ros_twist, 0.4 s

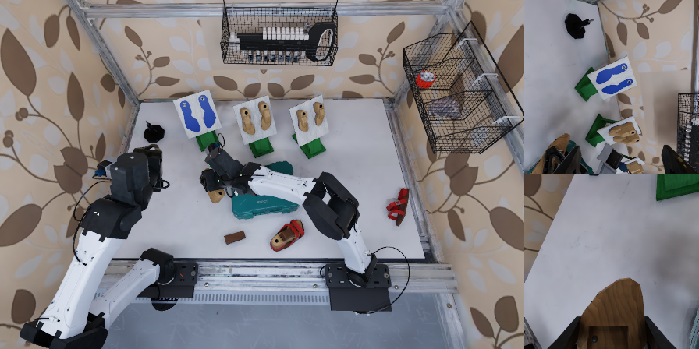R 295 180 124, 34 63 -70, 46 -76 -46, 50. L 262 289 314, 87 13 -48, 49 -19 85, 66. Camera -122 -27 947, 47 3 -88, 1 -100 -2

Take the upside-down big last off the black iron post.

right_twist: {linear: {x: -0.014, y: 0.060, z: -0.113}, angular: {x: -0.59, y: -0.16, z: 0.27}}
right_gripper: {position: 0.008}
left_twist: {linear: {x: 0.000, y: 0.001, z: 0.002}, angular: {x: 0.00, y: -0.01, z: 0.00}}
left_gripper: {position: 0.066}
